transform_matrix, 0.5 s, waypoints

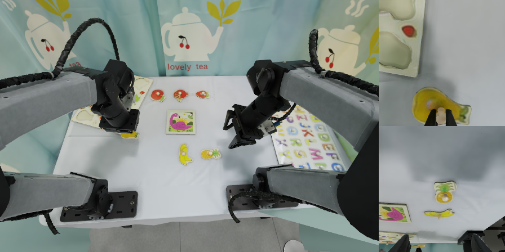R 159 -147 98, -5 41 -91, -100 -8 1, 62. L 214 165 68, 14 -3 -99, -14 -99 1, 11. Camera -104 3 580, 54 -6 -84, -6 -100 3
right matrix: 0.069 -0.997 -0.045 0.159 -0.908 -0.081 0.411 -0.147 -0.413 0.013 -0.911 0.098; gripper: 0.062
left matrix: 0.980 -0.141 0.142 0.214 -0.138 -0.990 -0.032 0.165 0.145 0.011 -0.989 0.068; gripper: 0.011

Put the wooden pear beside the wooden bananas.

right matrix: 0.069 -0.997 -0.045 0.159 -0.909 -0.081 0.409 -0.147 -0.411 0.013 -0.911 0.098
left matrix: 0.989 -0.072 0.127 0.174 -0.072 -0.997 -0.007 0.121 0.127 -0.003 -0.992 0.053; gripper: 0.000
